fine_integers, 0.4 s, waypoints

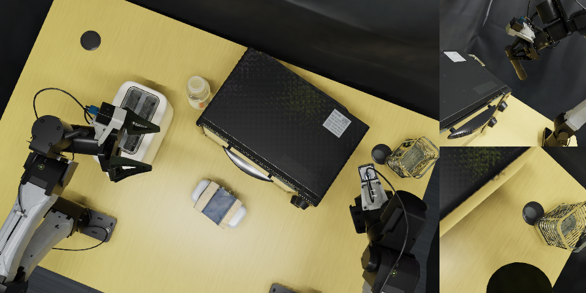R 334 -317 271, 54 1 -84, 54 -77 33, 28. L 246 159 364, 26 -97 -1, -84 -23 49, 91. Camera 229 2 1216, 8 3 -100, 37 -93 0
33393,-31708,27109,26884,9702,7916,2849,24554,15894,36437,15418,-6559,10224,9142

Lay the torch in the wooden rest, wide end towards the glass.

23791,-24336,26236,23682,16373,5892,0,24535,15884,36438,15414,-6558,10220,9220
